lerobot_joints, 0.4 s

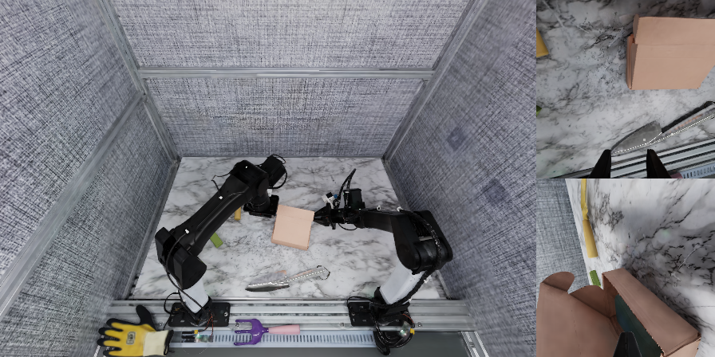R joints 9 102 46 2 -56 45, 335 -107 68, 20 87 -46, -14 -44 -89, 0. L joints -40 99 106 -86 1 -27, 261 81 225, 14 -14 -98, -23 -97 10, 26. Camera -124 72 881, 64 0 -77, 0 -100 0
{"right_j1.pos": 9.5, "right_j2.pos": 101.6, "right_j3.pos": 46.4, "right_j4.pos": 2.4, "right_j5.pos": -55.9, "right_j6.pos": 44.7, "right_grip.pos": 0, "left_j1.pos": -39.8, "left_j2.pos": 99.4, "left_j3.pos": 106.5, "left_j4.pos": -86.1, "left_j5.pos": 1.2, "left_j6.pos": -27.4, "left_grip.pos": 28}

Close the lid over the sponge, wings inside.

{"right_j1.pos": 9.7, "right_j2.pos": 105.1, "right_j3.pos": 49.2, "right_j4.pos": 0.4, "right_j5.pos": -52.3, "right_j6.pos": 42.3, "right_grip.pos": 0, "left_j1.pos": -39.8, "left_j2.pos": 99.4, "left_j3.pos": 106.5, "left_j4.pos": -86.1, "left_j5.pos": 1.2, "left_j6.pos": -27.4, "left_grip.pos": 28}
